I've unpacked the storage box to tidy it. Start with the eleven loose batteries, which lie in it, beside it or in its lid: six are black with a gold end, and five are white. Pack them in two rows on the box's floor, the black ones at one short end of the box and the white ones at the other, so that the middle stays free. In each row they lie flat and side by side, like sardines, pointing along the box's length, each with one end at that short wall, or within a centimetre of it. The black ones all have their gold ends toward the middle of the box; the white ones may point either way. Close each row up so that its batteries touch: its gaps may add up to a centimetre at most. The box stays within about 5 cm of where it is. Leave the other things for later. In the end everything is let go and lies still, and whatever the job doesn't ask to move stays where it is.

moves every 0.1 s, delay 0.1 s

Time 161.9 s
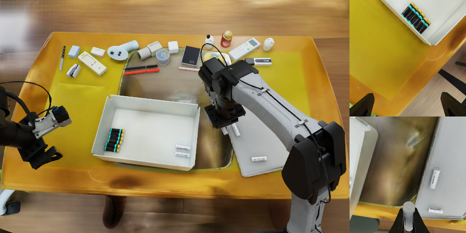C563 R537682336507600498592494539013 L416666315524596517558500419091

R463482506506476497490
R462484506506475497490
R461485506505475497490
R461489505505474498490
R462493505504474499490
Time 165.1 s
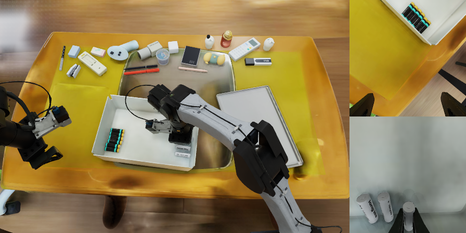C563 R509701331512599499515499599013 L416666315524596517558500419091

R502503497
R502502499
R502501500
hold
hold
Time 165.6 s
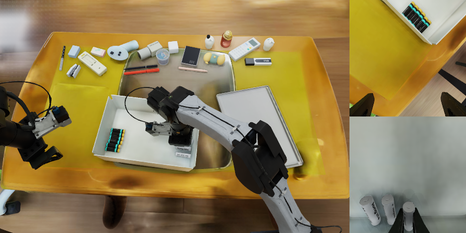C563 R509702330513599498514500599013 L416666315524596517558500419091

hold
hold
R501499501500500500514
R500499501500500500507
hold
R498499503
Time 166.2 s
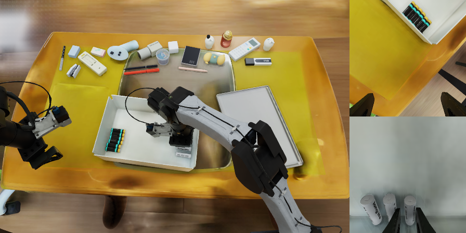C563 R510703329514599496514502599021 L416666315524596517558500419091

R498498503
R498498503
R498498502
R498498499
R497499497500499500500
R498499495
R497499494499499499500
R497499492499498498500
R496498492
R496499492499498499500
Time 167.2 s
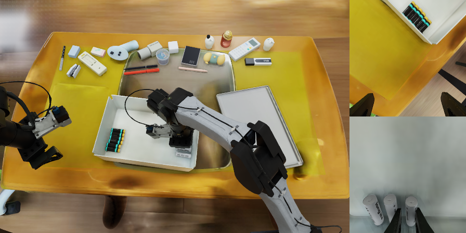C563 R510703328515599496513502599020 L416666315524596517558500419091

R496499492
R496489496501499501500
R495480498503499503500
R494473500504499504500
R493467502506499506500
